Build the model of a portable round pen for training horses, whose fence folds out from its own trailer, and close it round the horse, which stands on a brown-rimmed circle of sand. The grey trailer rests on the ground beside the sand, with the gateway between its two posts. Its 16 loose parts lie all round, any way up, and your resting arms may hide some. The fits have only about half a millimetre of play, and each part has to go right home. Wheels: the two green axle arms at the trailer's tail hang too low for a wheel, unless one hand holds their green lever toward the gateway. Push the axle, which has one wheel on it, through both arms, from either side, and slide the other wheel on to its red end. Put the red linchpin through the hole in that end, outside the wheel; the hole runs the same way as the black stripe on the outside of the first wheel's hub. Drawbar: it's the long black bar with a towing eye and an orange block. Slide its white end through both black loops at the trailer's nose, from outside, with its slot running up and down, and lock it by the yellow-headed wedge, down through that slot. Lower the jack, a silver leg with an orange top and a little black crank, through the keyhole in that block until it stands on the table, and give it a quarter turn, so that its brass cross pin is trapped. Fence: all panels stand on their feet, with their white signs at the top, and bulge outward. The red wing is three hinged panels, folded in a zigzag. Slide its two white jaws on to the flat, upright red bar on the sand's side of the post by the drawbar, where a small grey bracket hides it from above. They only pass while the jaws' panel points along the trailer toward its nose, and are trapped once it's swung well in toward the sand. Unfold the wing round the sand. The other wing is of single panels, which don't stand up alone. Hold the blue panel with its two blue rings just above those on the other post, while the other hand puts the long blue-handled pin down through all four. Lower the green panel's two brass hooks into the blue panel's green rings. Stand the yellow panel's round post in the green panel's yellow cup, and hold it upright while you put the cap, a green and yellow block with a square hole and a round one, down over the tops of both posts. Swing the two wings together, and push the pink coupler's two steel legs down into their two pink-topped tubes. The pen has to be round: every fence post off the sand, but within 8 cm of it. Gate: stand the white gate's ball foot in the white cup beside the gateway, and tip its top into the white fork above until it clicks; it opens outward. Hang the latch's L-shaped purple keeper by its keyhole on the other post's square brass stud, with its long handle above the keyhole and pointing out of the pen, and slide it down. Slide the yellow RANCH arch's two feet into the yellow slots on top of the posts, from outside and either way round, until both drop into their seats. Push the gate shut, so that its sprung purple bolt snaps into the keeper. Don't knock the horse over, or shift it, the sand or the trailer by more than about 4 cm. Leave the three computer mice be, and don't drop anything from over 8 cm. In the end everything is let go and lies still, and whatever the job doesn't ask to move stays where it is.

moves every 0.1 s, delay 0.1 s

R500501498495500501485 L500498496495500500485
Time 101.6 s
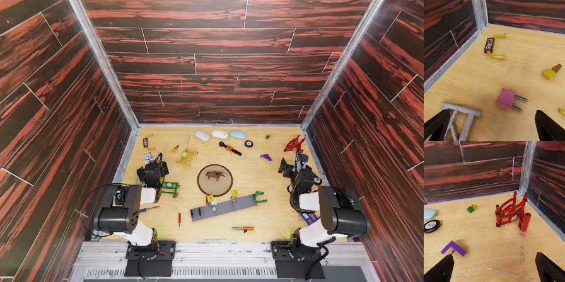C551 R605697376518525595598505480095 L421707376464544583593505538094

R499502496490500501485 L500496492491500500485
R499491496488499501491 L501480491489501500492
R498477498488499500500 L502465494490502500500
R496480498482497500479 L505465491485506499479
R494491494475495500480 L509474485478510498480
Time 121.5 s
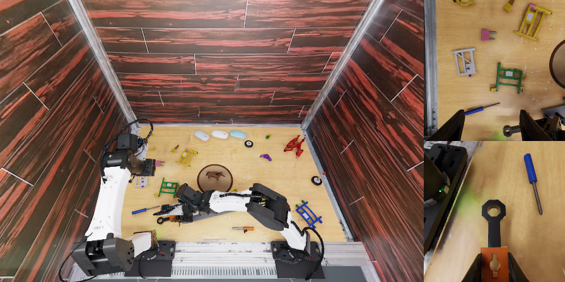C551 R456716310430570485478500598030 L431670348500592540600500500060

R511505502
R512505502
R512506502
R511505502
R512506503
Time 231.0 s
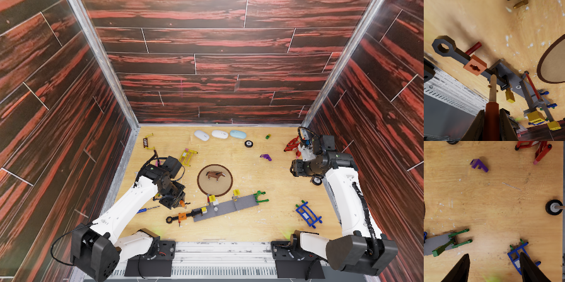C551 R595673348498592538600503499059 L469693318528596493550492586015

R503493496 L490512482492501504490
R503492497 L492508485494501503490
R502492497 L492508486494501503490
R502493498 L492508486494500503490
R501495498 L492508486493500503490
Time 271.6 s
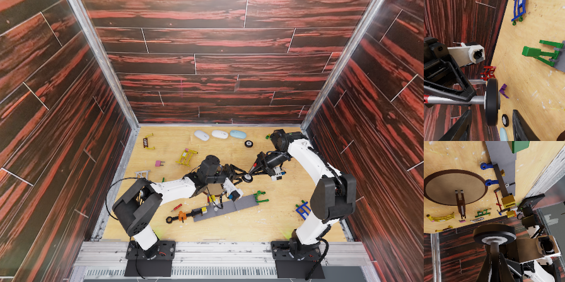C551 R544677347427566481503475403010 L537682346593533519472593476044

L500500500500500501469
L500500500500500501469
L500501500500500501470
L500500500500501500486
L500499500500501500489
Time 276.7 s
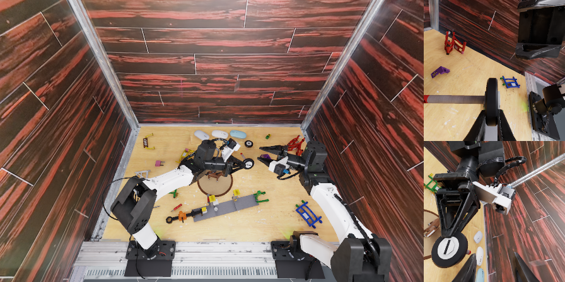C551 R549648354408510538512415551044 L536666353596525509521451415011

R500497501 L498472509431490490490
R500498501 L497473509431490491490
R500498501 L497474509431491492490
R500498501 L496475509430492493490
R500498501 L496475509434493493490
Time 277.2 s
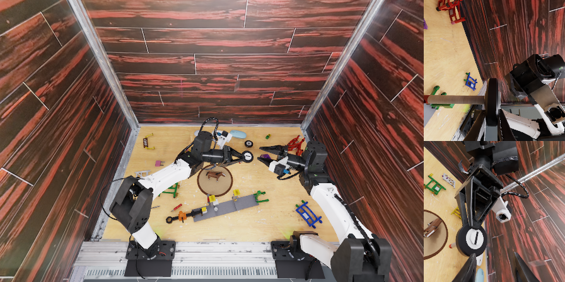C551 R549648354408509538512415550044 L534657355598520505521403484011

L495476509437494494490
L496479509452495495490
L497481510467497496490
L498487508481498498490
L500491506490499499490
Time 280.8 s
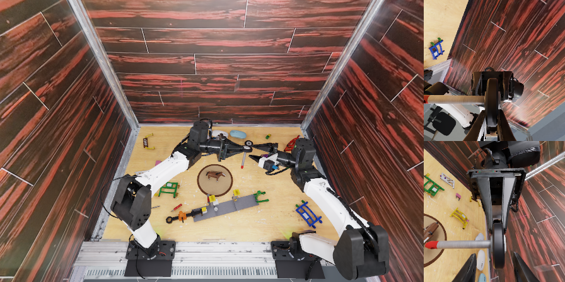C551 R541650358409511539512416553044 L532647359599515501512415551011

R499498501
hold
hold
hold
R500500499500499500469
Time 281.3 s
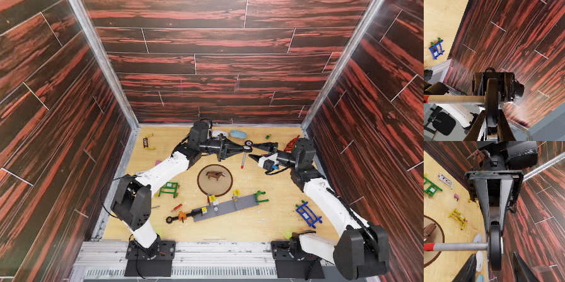C551 R541649359408510539513416552044 L532647359599515501512415551011

R500501499500499500469
R500500499500499500470
R500501500500500500486
R500501500500500500489
R500501500500500500489
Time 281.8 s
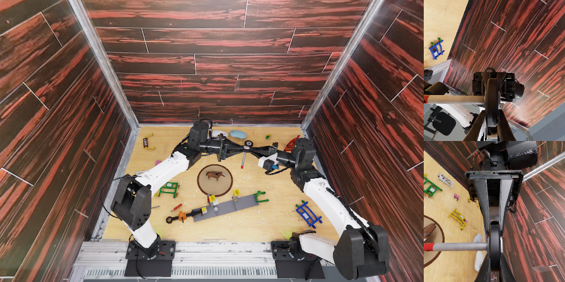C551 R541649359408510539513415552011 L532648359599515501512415551011

R500501500500500500489
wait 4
L500500500500500500520
L500500500499500500520
L500500500499500500516
hold
hold
hold
L495500500
L490500500
L485499500
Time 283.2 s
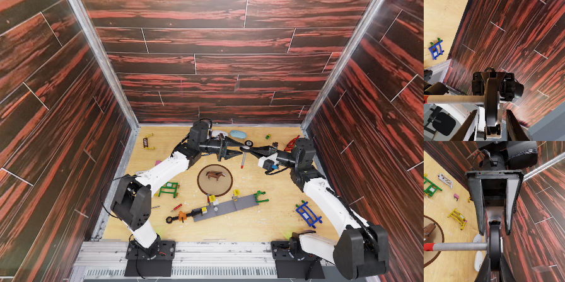C551 R541649359408510539513415552011 L532647360599515501512415551030

L484499497
L485499494
L487499490
L487498488
L487499488
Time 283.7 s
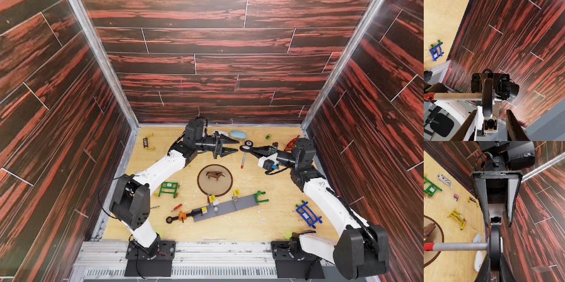C551 R541649359408510539513415552011 L528647362599514503511415552030

L486500488
L488501489
L491502489
L494502489
L496503489
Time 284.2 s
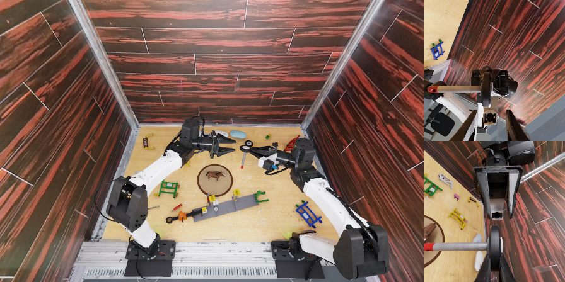C551 R541649359408510539513415552011 L525646362599514502511415551030

L496502490
L497501492
L498500495
L499502497
L500502499
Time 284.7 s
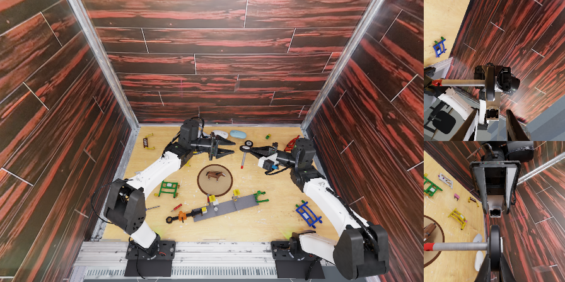C551 R541649359408510539513416552011 L524646359599515501512415551030

hold
hold
hold
R509509508486509500490
R517519517472517501490
R530527523458528502490
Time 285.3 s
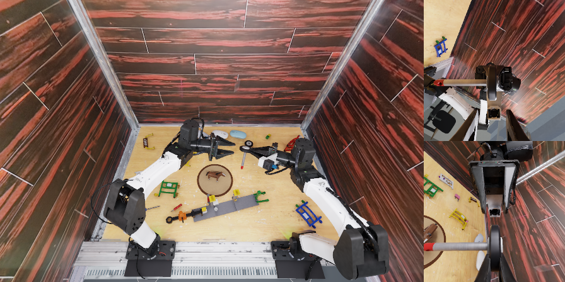C551 R541650359409512540514418556011 L523646359599515501512415552030

R540529527451535502490
R548527523449540502490
R553527517449543503490
R557532505449545503490
R560535496449547502490
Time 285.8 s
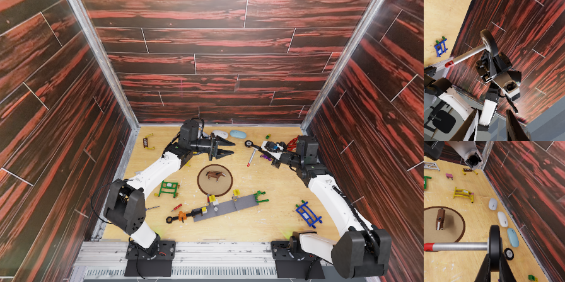C551 R556660368432539562547459578011 L523646359599515501512415552030

R561533485451548501490
R562529476453549500490
R563526465456550499490
R563524457457550497490
R559518450461548495490
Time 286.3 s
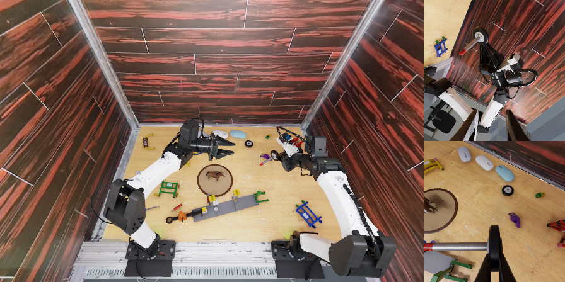C551 R579670362469573560587497549011 L523646359599515501512415552030

R555511447465545494490
R543503457475535495490
R533497468483525496490
R519497480490515497490
R510497488494508498490
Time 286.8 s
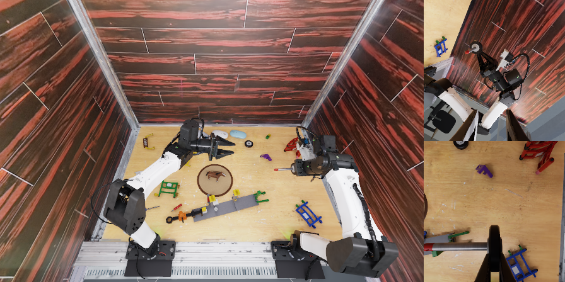C551 R595672349496591542600502504011 L523646359599515501512415552030

R505498493496503498490
R503497496497502499490
R503496497
R502495498
R502496498
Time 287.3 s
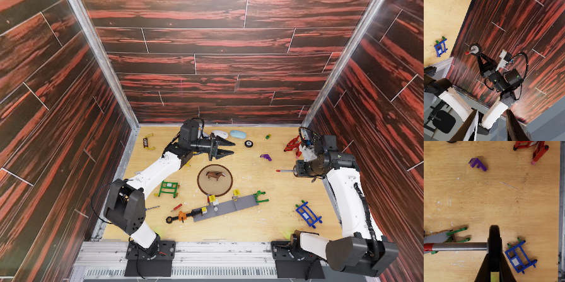C551 R596672347499592538600502499011 L523646359599515501512415552030

R501498498
hold
hold
hold
hold
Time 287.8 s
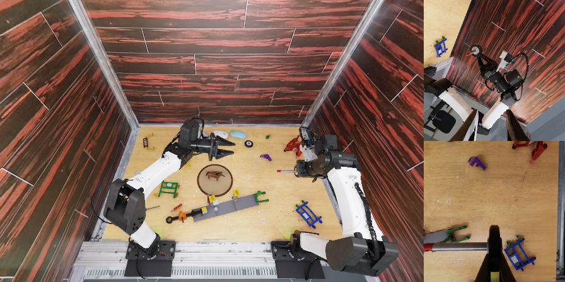C551 R596671346499593537600501499011 L523646359599515501512415552030

hold
L510510506509499509517
L521519511517498518517
L535526511528503529509
L544539506534509538500
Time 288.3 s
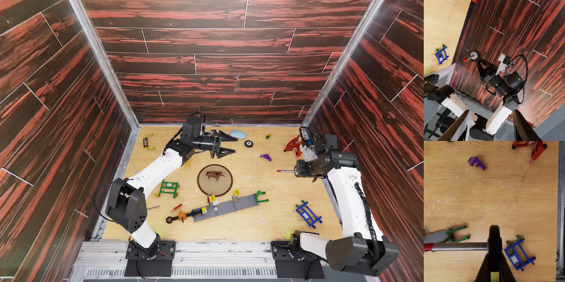C551 R597671346499593537600501499011 L527644361598520504517410541046

L542548495539516544500
L535554486541521547500
L524562477541527547500
L516566472541531546500
L507576470538536546500
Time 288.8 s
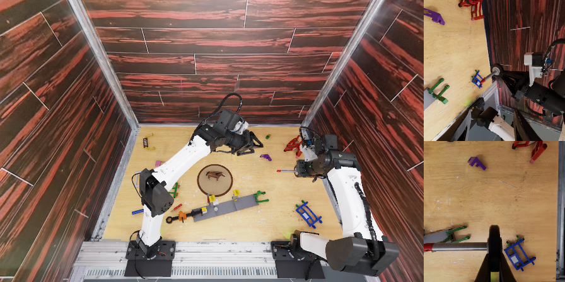C551 R597671346499593537600501499011 L549648358584555506555418482046

L502581469536539546500
L497581469534542545500
L493579467531544544500
L491571469528545540500
L492563471526545537500
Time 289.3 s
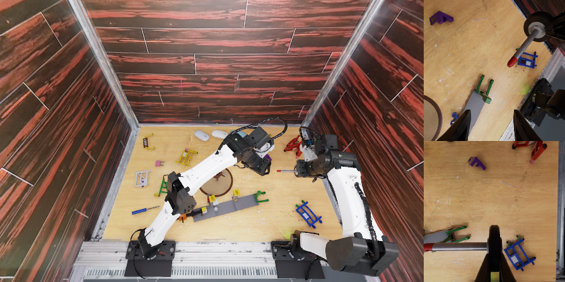C551 R597671346499593537600501499011 L557670345554584505558468425046

L494558478521537529500
L496556483516529523500
L490553487507518518500
L487547491502510514500
L489529496501504508500
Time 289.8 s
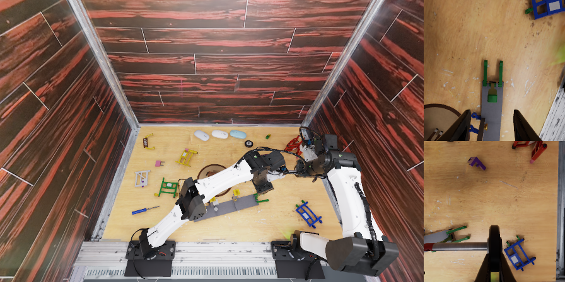C551 R597671346499593537600501499011 L558690336530595506528497404046

L493513498501502504500
L496499499
L496494499
L494495498
L493495497
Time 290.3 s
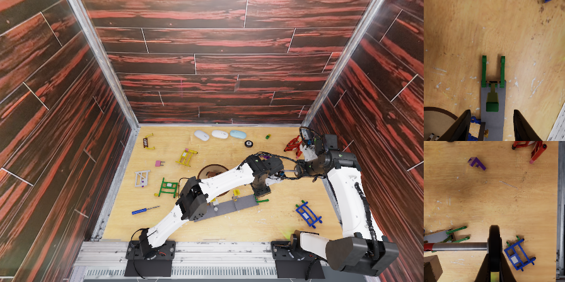C551 R597671346499593538600501499011 L557696336527596506527498404046

L493496497
L494499497
L495502497
L496504497
L498503498
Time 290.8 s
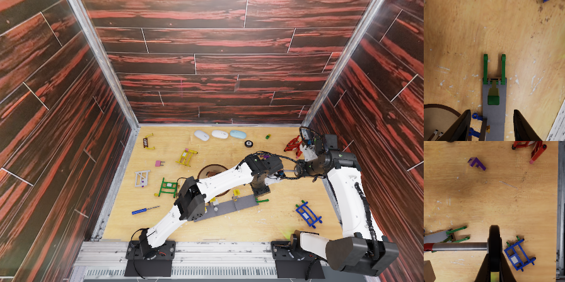C551 R597671346499593538600501499011 L556695335527596507526500403046

L499502498
L500502499
hold
hold
hold
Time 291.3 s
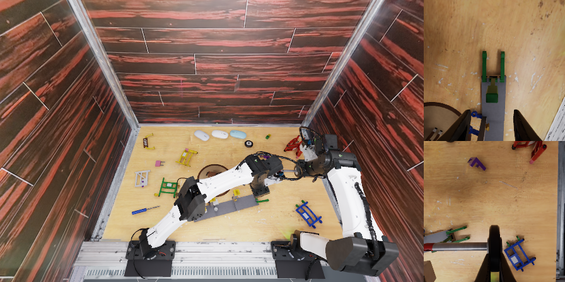C551 R597671346499593538600501499011 L555695335526596506525500403046

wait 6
L500502500
L500503500
L500503500
L501507501
L503510503501500501500
L503512503
L504515503
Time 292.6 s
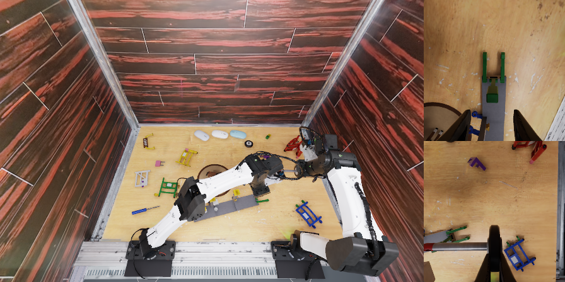C551 R597671346499593538600501499011 L555695335526596507525500403046

L505515502
L504517501
L504519501
L503521500
L503518500
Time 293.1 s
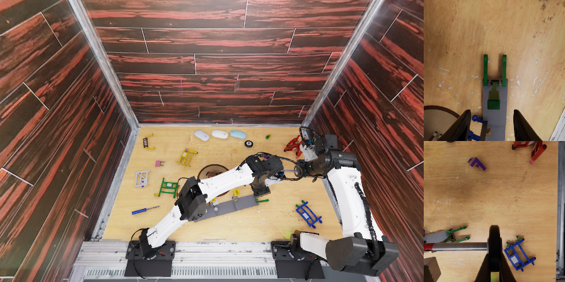C551 R597671346499593538600501499011 L556697336526596508526501403046

L503518500
L503518500
L503518500
L502520500
L502520500
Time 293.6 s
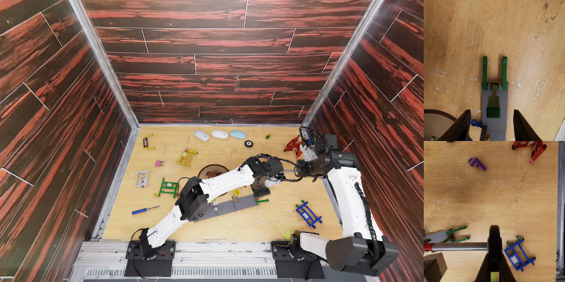C551 R597671346499593538600501499011 L557699336527596508525501403046

L501518500
L500515500
L501513500
L501512499
L500512499
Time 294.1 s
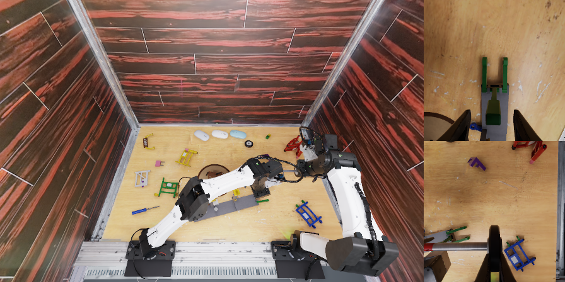C551 R597671346499593538600501499011 L558701336527596508525501403046

L500512499
L499510499
L500506500
L500503500
hold
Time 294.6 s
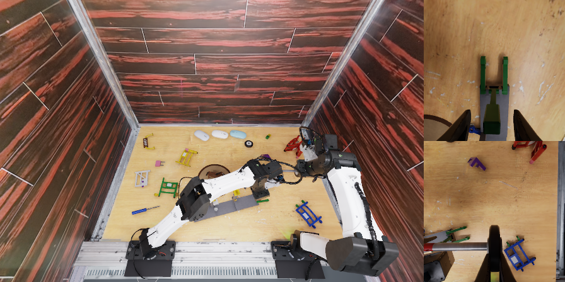C551 R597671346499593538600501499011 L557704336525597507525501403046

hold
hold
L500499500499500500495
L500499500499500500495
L500499500499500500494
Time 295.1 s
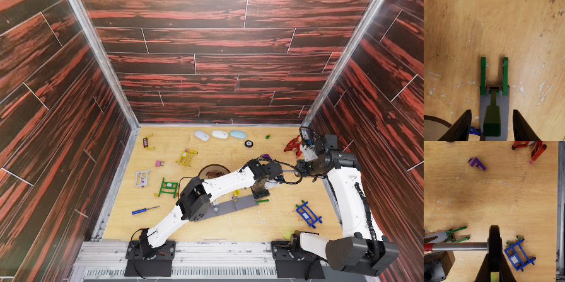C551 R597671346499593538600501499011 L558704336525596507525501403044

L499499500500500500494
L499498500500500500494
L499497501500500500494
L500497500500500500494
L500497500500500500494
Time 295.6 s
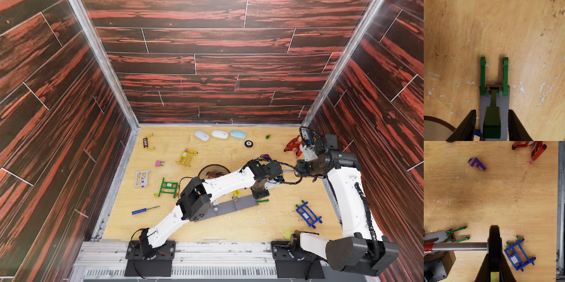C551 R597671346499593538600501499011 L557705336525597507525501403033

L500497501500500500494
L500498501500500500494
L500500500500500500494
L500501500500500500494
L500502500500500500494
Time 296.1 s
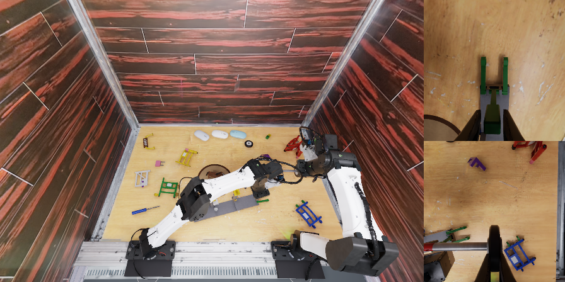C551 R597671346499593538600501499011 L558704336525596507525501403022

L500501500500500500494
L499501500500500500494
L499501501500500500494
L499501501500500500494
L500501500500500500495
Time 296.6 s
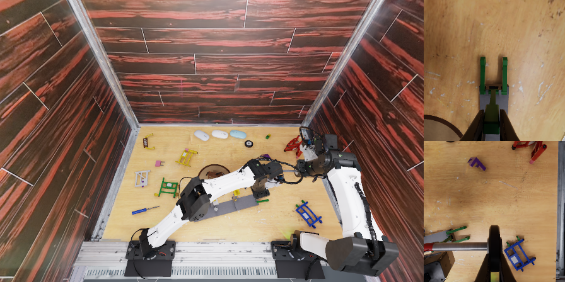C551 R597671346499593538600501499011 L558704336525596507525500403016

L500501500500500500507
hold
hold
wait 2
L497501500500500498500
L495502501501500496500
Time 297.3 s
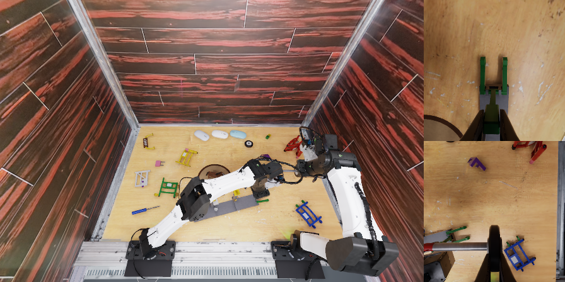C551 R597671346499593538600501499011 L558704336526596507525501403016

L491502499502500493500
L489503498502500491500
L490503499501500494500
L490504499501500495500
L489504498500500496500
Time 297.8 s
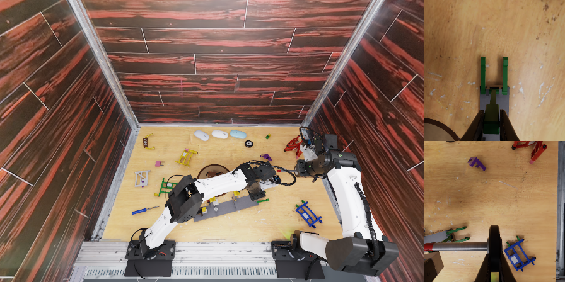C551 R597671346499593538600501499011 L556704335536593511525501403016

L487505497500500496500
L488505498500500497500
L487506497500500498500
L485507497499500498500
L485507497
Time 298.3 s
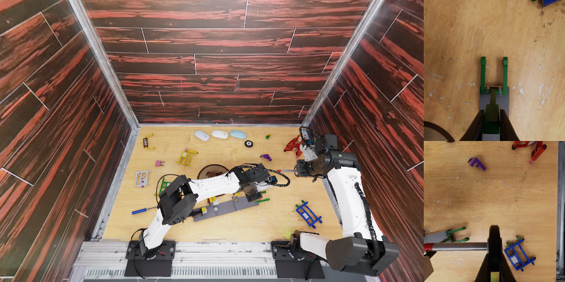C551 R597671346499593538600501499011 L554704335545588513525501403016

L487506497
L488506497498500504500
L487506497498500505500
L488506497498500505500
L487506497498500505500
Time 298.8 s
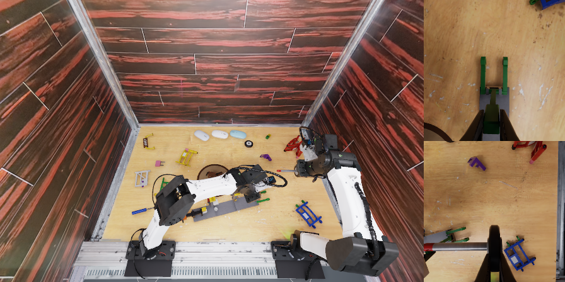C551 R597671346499593538600501499011 L554704335548587514525501403016

L488506497498500505500
L489505498498500504500
L489505498498500505500
L490505497498500504500
L492504498498500504500
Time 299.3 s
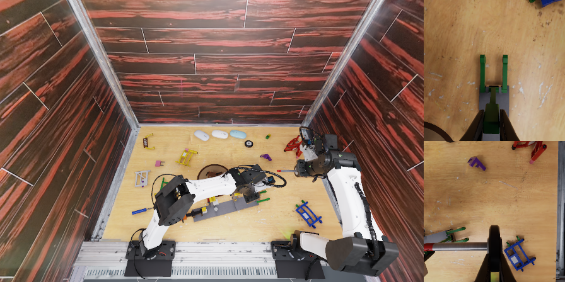C551 R597671346499593538600501499011 L552704334547587513525501403016

L495503498
L497503499
L499502500
hold
hold
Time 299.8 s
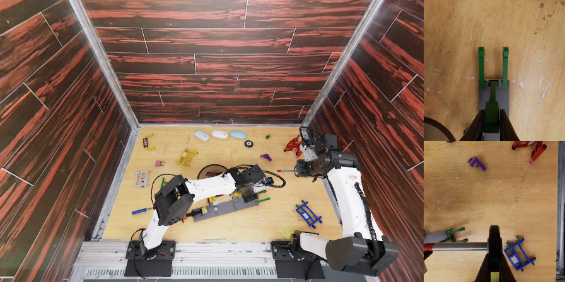C551 R597671346499593538600501499011 L551705334544589512525500403016

hold
L502500501
L502500501
R496511493497510507490 L502500501
R492521486493520515490 L502500500
R488539472486532522490 L502500501
R484550461481539527490 L502500500
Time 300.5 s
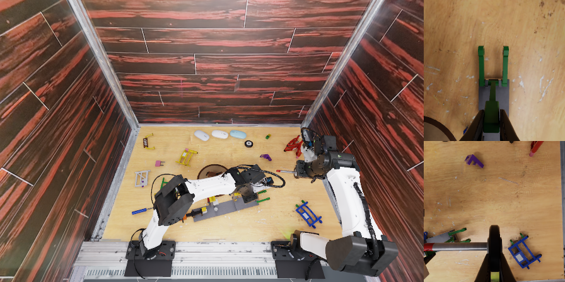C551 R596674345498594534599507488011 L550705334544589511525500403016

R480554452478544528490 L502500500
R477553449476547528490
R475549446474549526490 L502500500
R473547445472550524490
R472544445471549521490
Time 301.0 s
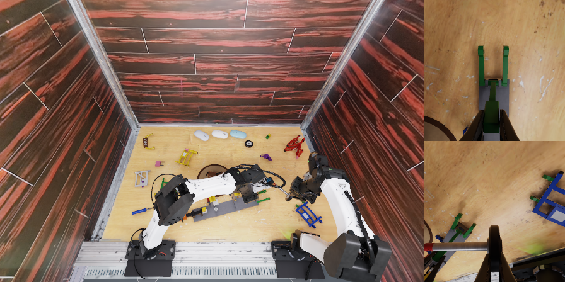C551 R590696326481598511573521435011 L550705334544589511525500403016

R471541446470547519490 L502500500
R474534458475539515490
R477529469479531512490
R482519483485518508490
R486514490489509506490
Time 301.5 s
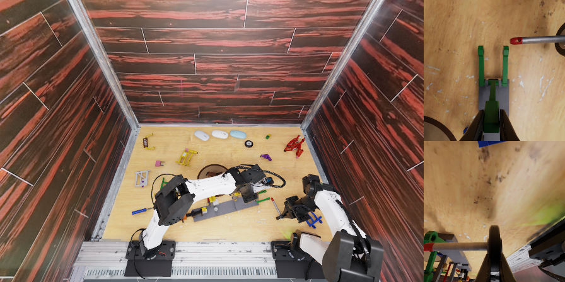C551 R582711310465594495530506405011 L550705334544589511525500403016

R490508493493503504490
R492505491494501503490
R492503488495500503490
R492502487495500504490
R492502487495500504490
